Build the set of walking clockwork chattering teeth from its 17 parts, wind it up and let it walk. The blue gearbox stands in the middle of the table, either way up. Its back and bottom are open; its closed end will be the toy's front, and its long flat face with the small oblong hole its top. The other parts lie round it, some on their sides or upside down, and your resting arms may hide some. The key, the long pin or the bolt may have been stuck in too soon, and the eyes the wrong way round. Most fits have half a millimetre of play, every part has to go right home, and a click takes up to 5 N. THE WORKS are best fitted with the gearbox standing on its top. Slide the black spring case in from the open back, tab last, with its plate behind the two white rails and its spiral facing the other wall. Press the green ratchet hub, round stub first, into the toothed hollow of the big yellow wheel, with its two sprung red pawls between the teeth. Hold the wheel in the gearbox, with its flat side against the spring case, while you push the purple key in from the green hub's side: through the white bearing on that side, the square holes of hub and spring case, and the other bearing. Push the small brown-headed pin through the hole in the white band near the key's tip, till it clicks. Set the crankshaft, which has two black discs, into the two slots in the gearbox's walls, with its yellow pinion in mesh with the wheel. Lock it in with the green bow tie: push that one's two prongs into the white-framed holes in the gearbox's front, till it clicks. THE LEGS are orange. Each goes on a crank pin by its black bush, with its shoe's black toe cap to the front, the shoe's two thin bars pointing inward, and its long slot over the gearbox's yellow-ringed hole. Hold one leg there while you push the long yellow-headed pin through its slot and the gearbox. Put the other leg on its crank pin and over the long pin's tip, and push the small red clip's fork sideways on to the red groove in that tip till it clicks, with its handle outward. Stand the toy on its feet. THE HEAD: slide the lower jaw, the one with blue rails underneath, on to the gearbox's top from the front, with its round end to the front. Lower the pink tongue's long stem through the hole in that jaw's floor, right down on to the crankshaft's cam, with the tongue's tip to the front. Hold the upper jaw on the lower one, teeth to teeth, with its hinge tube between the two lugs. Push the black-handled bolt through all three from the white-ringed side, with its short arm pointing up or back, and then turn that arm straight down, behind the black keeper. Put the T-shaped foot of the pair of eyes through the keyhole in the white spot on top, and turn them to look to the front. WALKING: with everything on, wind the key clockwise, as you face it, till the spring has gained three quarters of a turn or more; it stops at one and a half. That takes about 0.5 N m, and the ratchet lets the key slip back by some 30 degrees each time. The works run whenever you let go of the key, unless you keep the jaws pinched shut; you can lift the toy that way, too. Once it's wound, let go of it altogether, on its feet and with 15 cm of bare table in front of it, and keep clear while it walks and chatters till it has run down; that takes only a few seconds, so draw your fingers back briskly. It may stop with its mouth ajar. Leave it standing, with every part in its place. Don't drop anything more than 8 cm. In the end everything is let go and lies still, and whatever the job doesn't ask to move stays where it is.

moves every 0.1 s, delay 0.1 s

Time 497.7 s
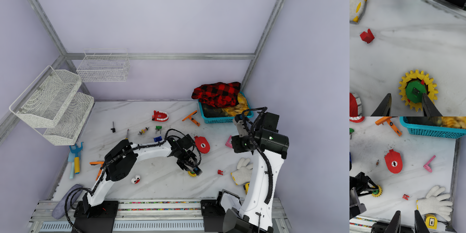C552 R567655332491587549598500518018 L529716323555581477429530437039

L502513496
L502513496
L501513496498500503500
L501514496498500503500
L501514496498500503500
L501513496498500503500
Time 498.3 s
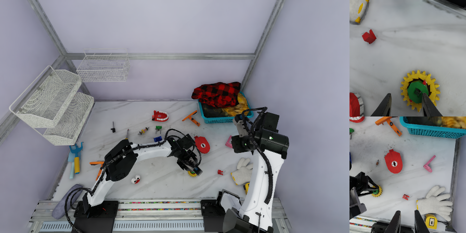C552 R567655332491587549598500518018 L529716324555580478429531437039

L501512496
L501507498
L499506498
L499506498
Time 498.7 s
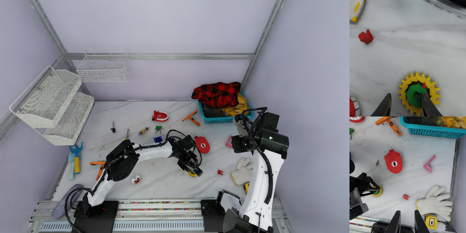C552 R567655332491587549598500518018 L530718323555580477429530437039

L498506499
L498505499
L497506499
L497505499
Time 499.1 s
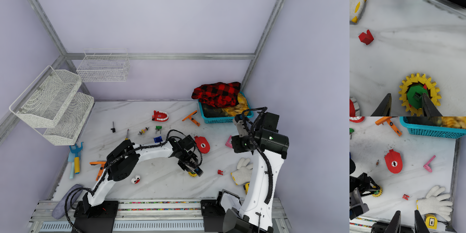C552 R567655332491587549598500518018 L530718323555580476429530437039

L497505499
L497505499
L497505499
L497505499500500502460
L497505499500500502460
L498503500501500501482
L498499502
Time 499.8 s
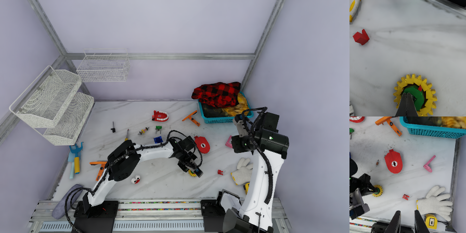C552 R567655332491587549598500518018 L530719322553581475428528437000

L498499502
L498499502
L498499502
L498499502
L499499502
L499499502
L499499502
L499499502
L499499502
L499499502
L499495501
L500491500500500500500
L500491500
L500491500
L500491500
L500491500
L500492500
L500491500
L500491500
L500491500
L500491500500500500540
L500492500500500500540
L500492500500500500528
